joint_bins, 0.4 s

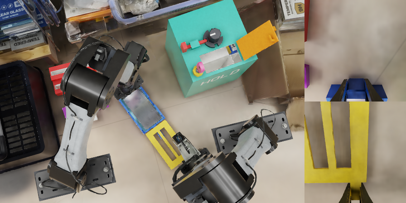R joints 114 128 20 19 11 91, -39 -86 21, 16 8 -98, 39 -92 -1, 14. L joints -38 135 55 -9 -2 -61, 246 65 19, 3 3 -100, 39 -92 -2, 28. Camera -8 36 1157, 16 -4 -99, -23 -97 0

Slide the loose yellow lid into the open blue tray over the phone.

116 128 128 130 127 115 0 128 128 128 128 128 128 0
